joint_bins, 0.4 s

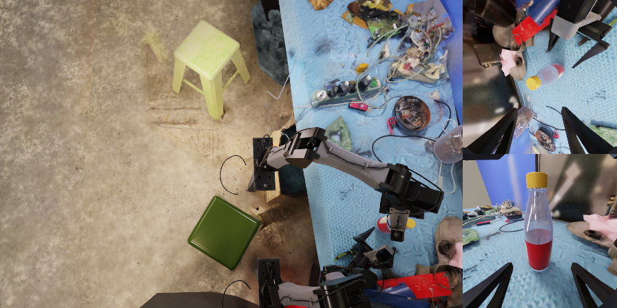R joints 10 116 27 81 -31 -5, 392 -66 81, 74 66 -11, 66 -75 -1, 92. L joints -26 102 105 -59 4 79, 400 21 238, 45 -30 -84, -83 21 -52, 70. Camera -133 -22 1290, 1 22 -97, 100 -2 0

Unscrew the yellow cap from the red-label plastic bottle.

128 129 128 129 127 128 255 127 128 128 128 127 128 195
